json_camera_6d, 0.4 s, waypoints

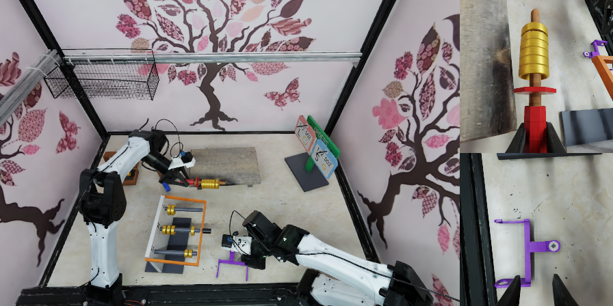R 40 334 777, -49 49 72, 13 -78 62, 34. L -166 109 894, 70 60 38, -10 62 -78, 20. Camera 889, 0 -64 -77
{"right": {"position": [0.040, 0.334, 0.777], "rotation": [-0.862, -0.396, -0.318, 0.129, -0.776, 0.617], "gripper": 0.034}, "left": {"position": [-0.166, 0.109, 0.894], "rotation": [0.707, -0.507, -0.494, -0.103, 0.617, -0.781], "gripper": 0.020}}

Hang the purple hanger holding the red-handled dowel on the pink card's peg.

{"right": {"position": [0.055, 0.358, 0.784], "rotation": [-0.895, -0.359, -0.264, 0.118, -0.762, 0.636], "gripper": 0.034}, "left": {"position": [-0.166, 0.109, 0.895], "rotation": [0.702, -0.513, -0.494, -0.102, 0.615, -0.782], "gripper": 0.000}}
